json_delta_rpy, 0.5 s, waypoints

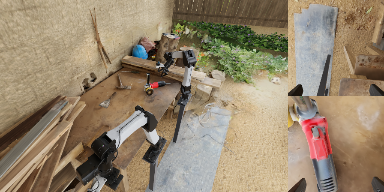R 328 -419 148, 45 35 -82, 69 -72 7, 93. L 68 678 208, -1 13 -99, 100 10 0, 92. Camera -208 813 929, 40 -66 -63, -86 -51 0

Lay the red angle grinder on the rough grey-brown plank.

{"right": {"position": {"x": -5.8, "y": 41.4, "z": -6.3}, "rotation": {"roll": 6.7, "pitch": -1.1, "yaw": 9.8}}, "left": {"position": {"x": 0.0, "y": 0.0, "z": -0.1}, "rotation": {"roll": 0.0, "pitch": 0.1, "yaw": 0.0}, "grip": 0.98}}
